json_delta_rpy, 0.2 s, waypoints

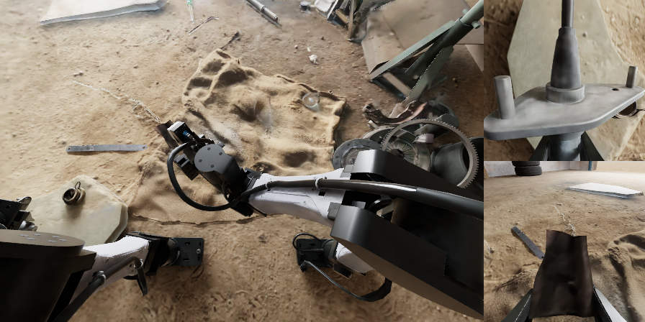R 266 187 169, 63 74 -23, 76 -65 -2, 51. L 57 530 154, 3 29 -96, 99 -14 -1, 24. Camera 48 21 589, 38 1 -93, 1 -100 0

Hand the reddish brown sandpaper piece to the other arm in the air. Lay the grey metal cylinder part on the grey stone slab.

{"right": {"position": {"x": -9.4, "y": 33.7, "z": -13.3}, "rotation": {"roll": 0.0, "pitch": -1.8, "yaw": 6.7}, "grip": 0.44}, "left": {"position": {"x": -9.7, "y": 1.8, "z": -35.3}, "rotation": {"roll": -0.1, "pitch": 1.1, "yaw": 1.7}, "grip": 0.14}}
